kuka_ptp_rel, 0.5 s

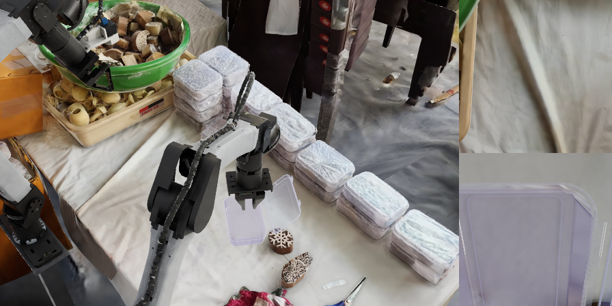R joints 18 126 107 -70 0 -35, 410 -99 72, 3 0 -100, 80 -60 2, 23. L joints 14 78 98 -83 6 11, 281 281 302, 46 0 -89, 2 -100 1, 93. Camera -118 -596 917, 50 53 -68, 73 -68 0

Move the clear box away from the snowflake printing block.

R: PTP_REL {A1 0.05, A2 0.63, A3 -3.54, A4 4.22, A5 0.13, A6 0.25}
R: GRIP(21.9)
